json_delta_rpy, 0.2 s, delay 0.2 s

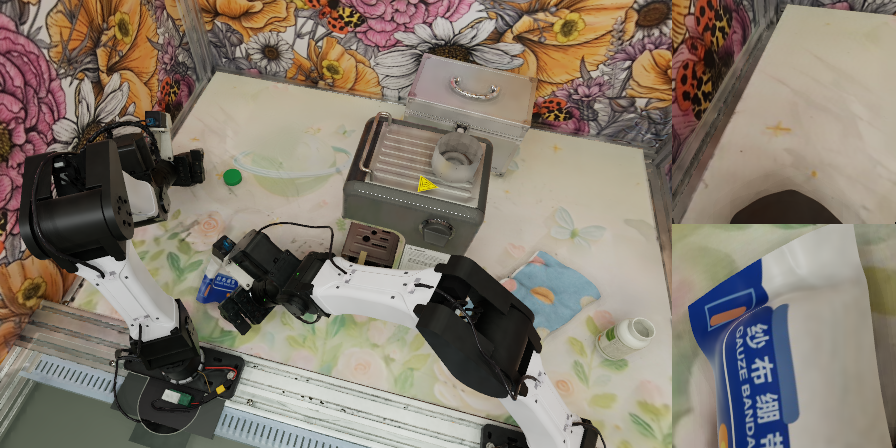R 136 246 26, 7 61 -79, 92 -34 -18, 96. L 389 484 75, 88 20 -43, 22 -98 0, 96. Camera -130 11 771, 52 12 -84, 25 -97 1

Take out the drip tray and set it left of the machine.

{"right": {"position": {"x": -2.8, "y": -12.8, "z": 15.8}, "rotation": {"roll": 0.6, "pitch": -0.4, "yaw": 0.2}}, "left": {"position": {"x": -5.2, "y": -19.0, "z": 4.7}, "rotation": {"roll": -2.8, "pitch": 3.1, "yaw": -2.4}, "grip": 0.83}}
